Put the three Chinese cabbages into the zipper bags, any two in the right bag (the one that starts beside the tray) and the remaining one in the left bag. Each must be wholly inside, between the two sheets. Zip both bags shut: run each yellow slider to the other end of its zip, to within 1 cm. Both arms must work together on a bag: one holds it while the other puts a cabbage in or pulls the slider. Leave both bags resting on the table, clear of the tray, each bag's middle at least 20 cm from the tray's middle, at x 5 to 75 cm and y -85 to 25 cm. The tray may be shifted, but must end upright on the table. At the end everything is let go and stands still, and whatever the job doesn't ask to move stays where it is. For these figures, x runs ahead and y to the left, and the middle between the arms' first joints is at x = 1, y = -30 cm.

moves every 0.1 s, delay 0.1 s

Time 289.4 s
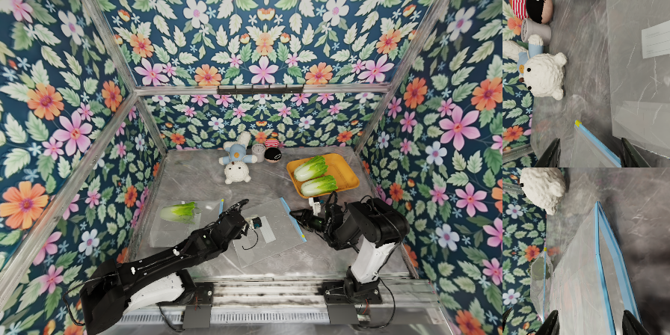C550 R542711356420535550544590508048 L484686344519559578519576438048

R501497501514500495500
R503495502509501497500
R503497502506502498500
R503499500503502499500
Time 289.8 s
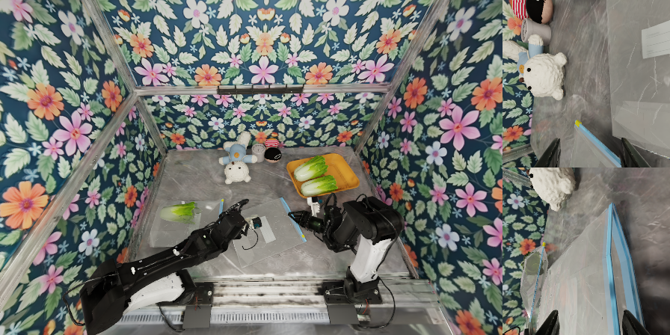C550 R542710356421533551546587515048 L484686344519559578519576438048

R503499500503502499500
R502500500
hold
hold
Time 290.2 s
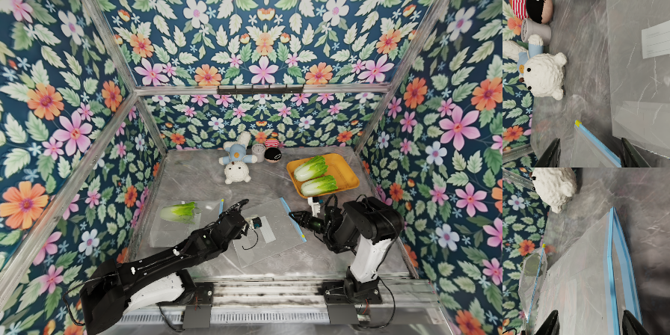C550 R543710356422532553547587517048 L484686344519559578519576438048

hold
hold
hold
R498502498499500500460
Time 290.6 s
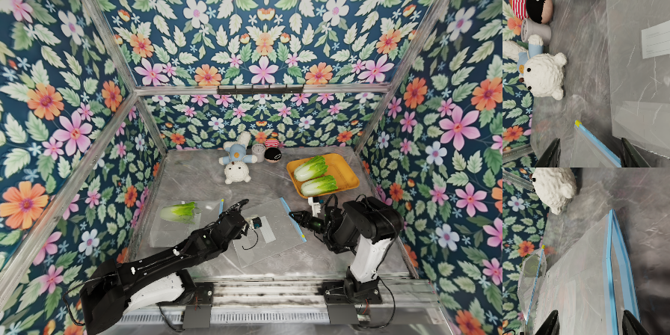C550 R543710356422532554547586517048 L484686344519559578519576438048

R497502498499500500460
R496503498499500500472
R496502499500500501493
R498501499
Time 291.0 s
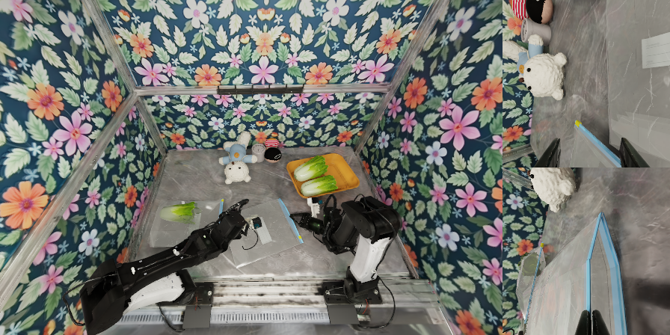C550 R542711356422533553548586517003 L484686344519559578519576438048

hold
R499497501
R499498501
R496497500500506498497
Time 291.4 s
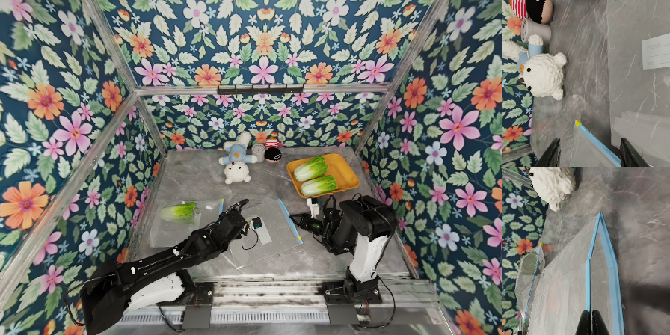C550 R541711355422532553548586517003 L484686344519559578519576438048

R493495500501511495497
R491493499502516492497
R494491504503520491497
R498494505502525490497
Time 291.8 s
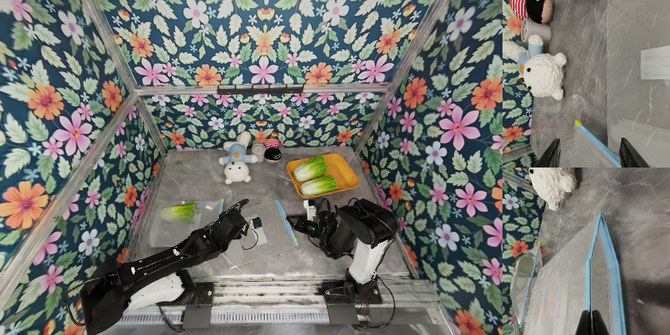C550 R536709353427535559553583517003 L484686344519559578519576438048

R501499505500529490497
R502501503498531491497
R504502503498534492497
R505502503498535496497
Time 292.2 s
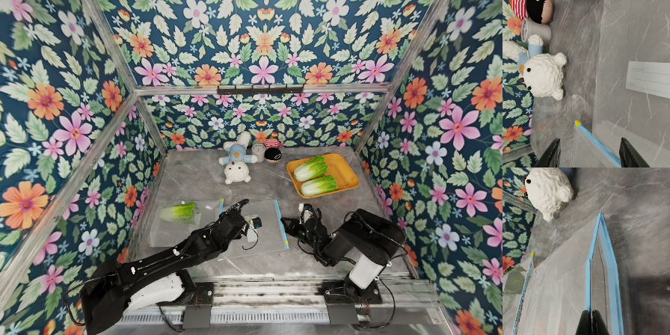C550 R530708349444540572563577506003 L484686344519559578519576438048

R504499503500536499497
R506500500501536503498
R507501498501535505498
R511504501501528503498
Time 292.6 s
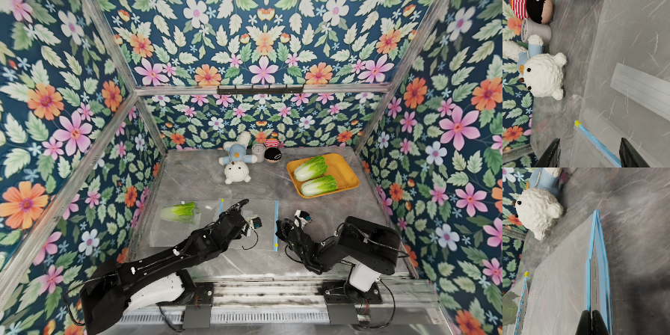C550 R525708346465539585560579489003 L484686344519559578519576438048

R512503501501525504498
R511502501502522504498
R507502498502519504498
R506502498502515502498
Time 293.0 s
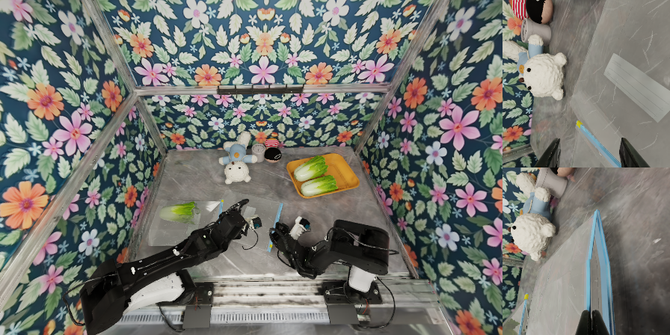C550 R525709345478536591553582480003 L484686344519559578519576438048

R507502499502514502498
R506502499502514502498
R504502497503514502498
R503502496503514502498
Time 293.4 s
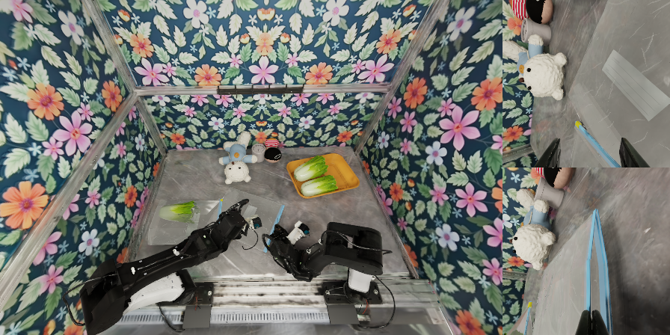C550 R524709344484534593548585477003 L484686344519559578519576438048

R505502498502511501498
R508501501501508499498
R510501502501506497498
R508500502501505497498
